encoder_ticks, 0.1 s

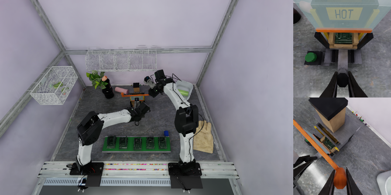R joints 17 118 113 -53 -18 -26, 476 -98 198, 38 45 -81, 75 -66 -1, 18. L joints -50 117 83 -27 -35 -45, 386 3 82, 70 7 -71, 9 -100 -2, 20. Camera -128 -87 884, 63 2 -77, 1 -100 -2
2247,3393,3330,1446,1839,1756,18,1478,3378,2995,1744,1649,1541,20

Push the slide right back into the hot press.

2249,3383,3330,1454,1837,1759,0,1509,3413,3037,1765,1666,1590,0
